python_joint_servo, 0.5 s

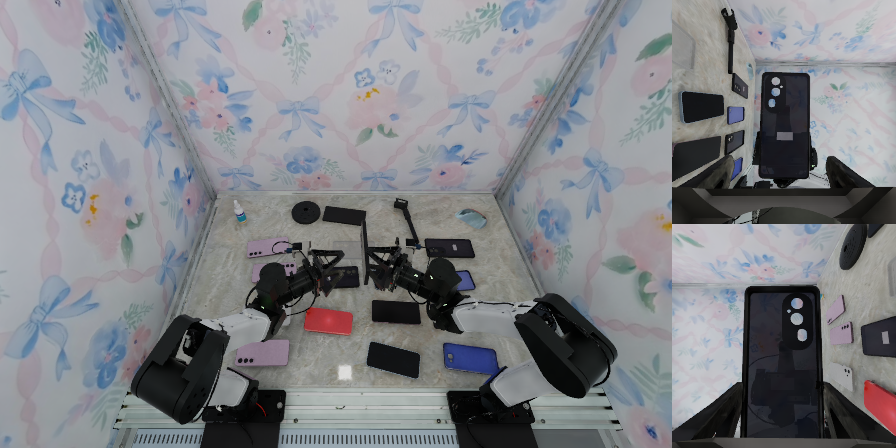R joints 34 88 30 59 -26 90, 305 -9 213, 50 87 1, 0 1 -100, 76. L joints -23 79 22 57 37 -90, 292 70 208, 49 -87 0, 1 0 100, 91. Camera -117 75 885, 63 0 -78, 0 -100 0
right.servo_j([0.592, 1.541, 0.528, 1.024, -0.455, 1.574])
right.gripper.move(0.076)
left.servo_j([-0.408, 1.373, 0.379, 0.989, 0.645, -1.563])
left.gripper.move(0.091)

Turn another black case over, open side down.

right.gripper.move(0.035)
left.servo_j([-0.504, 1.571, 0.562, 1.010, 0.520, -1.550])
left.gripper.move(0.092)
